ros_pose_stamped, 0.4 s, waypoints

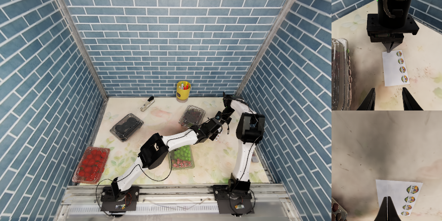R 425 -331 40, -5 17 -98, -61 -78 -11, 0. L 334 -240 127, 57 -54 -62, -69 -72 -1, 36. Camera -123 68 874, 63 -2 -77, -1 -100 1
right_pose: {position: {x: 0.4253, y: -0.3313, z: 0.0401}, orientation: {x: -0.943, y: 0.321, z: 0.050, w: 0.073}}
right_gripper: {position: 0.0000}
left_pose: {position: {x: 0.3338, y: -0.2403, z: 0.1266}, orientation: {x: 0.833, y: -0.339, z: 0.408, w: 0.158}}
left_gripper: {position: 0.0364}

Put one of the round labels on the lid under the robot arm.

right_pose: {position: {x: 0.4215, y: -0.3315, z: 0.0389}, orientation: {x: -0.941, y: 0.325, z: 0.061, w: 0.071}}
left_pose: {position: {x: 0.3287, y: -0.3002, z: 0.0399}, orientation: {x: 0.844, y: -0.348, z: 0.379, w: 0.152}}
left_gripper: {position: 0.0372}
